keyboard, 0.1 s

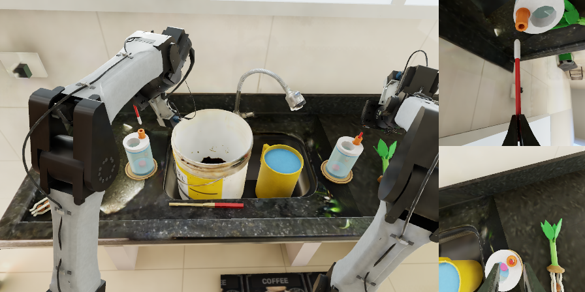R 445 465 582, 21 65 73, 96 2 -30, 27. L -207 419 585, -60 66 45, -53 10 -84, 5. Camera 702, 3 71 70, 100 -4 0

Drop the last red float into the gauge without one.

L> r1 x5
